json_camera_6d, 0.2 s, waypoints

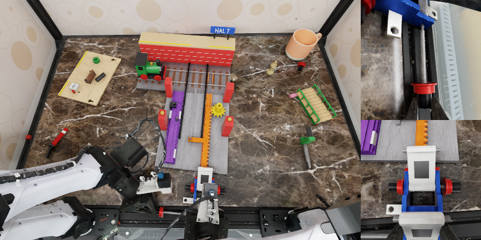R 66 243 593, 5 -19 98, 100 8 -3, 43. L -79 259 626, 56 74 38, -7 50 -86, 17. Camera 702, -3 -43 -90
{"right": {"position": [0.066, 0.243, 0.593], "rotation": [0.075, -0.978, -0.197, 0.996, 0.083, -0.032], "gripper": 0.043}, "left": {"position": [-0.079, 0.259, 0.626], "rotation": [0.825, -0.457, -0.334, -0.075, 0.497, -0.865], "gripper": 0.017}}

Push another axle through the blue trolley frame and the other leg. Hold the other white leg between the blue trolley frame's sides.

{"right": {"position": [0.065, 0.244, 0.594], "rotation": [0.071, -0.979, -0.191, 0.996, 0.080, -0.039], "gripper": 0.000}, "left": {"position": [-0.075, 0.259, 0.625], "rotation": [0.820, -0.463, -0.337, -0.071, 0.503, -0.862], "gripper": 0.000}}
